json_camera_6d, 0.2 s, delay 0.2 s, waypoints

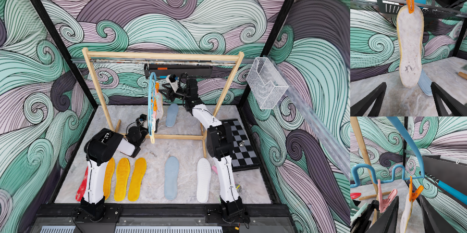R -74 -162 873, -91 -33 25, 41 -75 51, 39. L -151 10 975, 36 -73 57, 93 29 -21, 88. Camera 877, -1 -65 -76
{"right": {"position": [-0.074, -0.162, 0.873], "rotation": [-0.022, -0.572, -0.820, 0.411, -0.753, 0.514], "gripper": 0.039}, "left": {"position": [-0.151, 0.010, 0.975], "rotation": [0.012, -0.613, -0.790, 0.932, 0.294, -0.214], "gripper": 0.088}}

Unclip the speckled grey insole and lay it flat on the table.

{"right": {"position": [-0.074, -0.156, 0.898], "rotation": [-0.043, -0.605, -0.795, 0.432, -0.729, 0.532], "gripper": 0.039}, "left": {"position": [-0.137, -0.001, 0.999], "rotation": [0.020, -0.613, -0.790, 0.928, 0.306, -0.213], "gripper": 0.088}}
